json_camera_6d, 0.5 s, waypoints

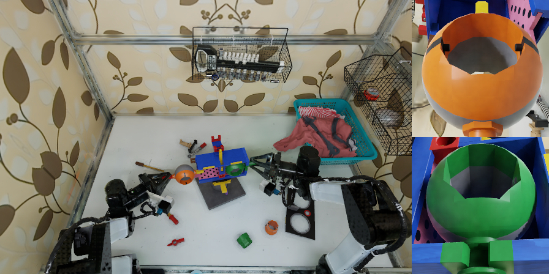R 172 94 863, -94 -18 29, -7 -74 -66, 31. L -133 139 835, 76 -45 47, 4 76 65, 10. Camera 893, -2 -63 -78
{"right": {"position": [0.172, 0.094, 0.863], "rotation": [-0.339, 0.643, -0.687, -0.065, -0.745, -0.664], "gripper": 0.031}, "left": {"position": [-0.133, 0.139, 0.835], "rotation": [0.648, 0.477, -0.594, 0.044, 0.755, 0.654], "gripper": 0.010}}

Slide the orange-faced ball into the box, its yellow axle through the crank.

{"right": {"position": [0.172, 0.095, 0.863], "rotation": [-0.341, 0.639, -0.689, -0.061, -0.747, -0.662], "gripper": 0.032}, "left": {"position": [-0.133, 0.139, 0.835], "rotation": [0.648, 0.477, -0.594, 0.044, 0.755, 0.654], "gripper": 0.000}}
